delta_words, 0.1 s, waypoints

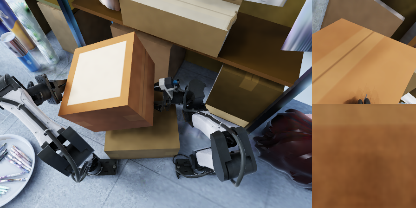R -27 638 396, -100 -4 6, 6 -5 100, 65. L -307 562 409, 57 35 74, -26 -78 57, 0. Camera 890, 1 87 49, 100 -1 0

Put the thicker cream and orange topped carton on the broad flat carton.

R right 1 up 13 away 5 tipaway 1 cw 3 tipleft 2 close 1 L right 28 up 26 near 2 tipaway 6 cw 3 tipright 6
